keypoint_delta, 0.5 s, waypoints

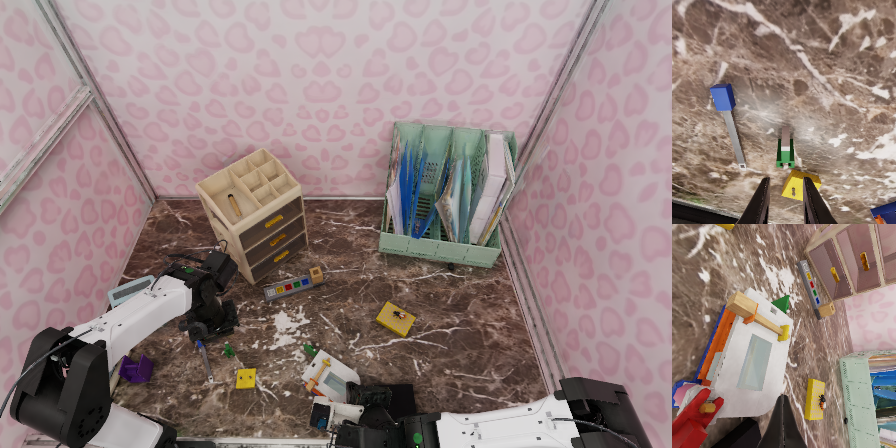R 24 804 224, -38 54 75, 22 -73 64, 0. L -273 829 345, 0 100 0, 93 0 38, 26. Camera 912, -1 77 63, 100 1 0

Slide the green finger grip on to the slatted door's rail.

R500500500500500500500500500 L500542500503500500495500496
